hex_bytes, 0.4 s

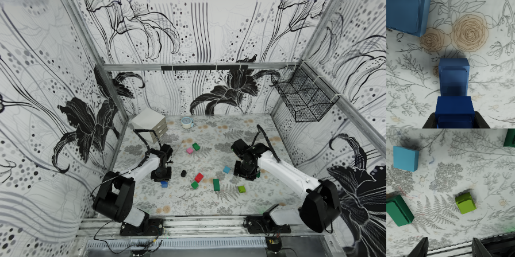R 242 779 320, 0 100 0, 94 0 -34, 47. L -170 848 330, -1 100 -6, 100 1 3, 31. Camera 906, -1 77 64, 100 1 0

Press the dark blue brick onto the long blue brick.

80080080080080080079F7F980C8048107FD820FFF
